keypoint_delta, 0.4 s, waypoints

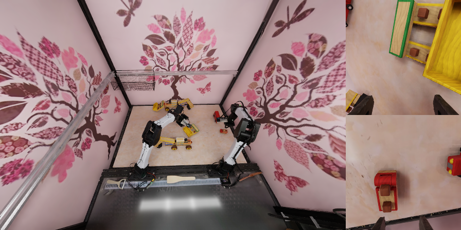R 516 781 523, 0 100 3, 17 -3 98, 36. L 130 771 556, 61 77 22, -57 61 -56, 65. Camera 871, 0 77 64, 100 0 0

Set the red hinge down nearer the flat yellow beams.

R487517484495498460504502524 L500500500502497502497503497
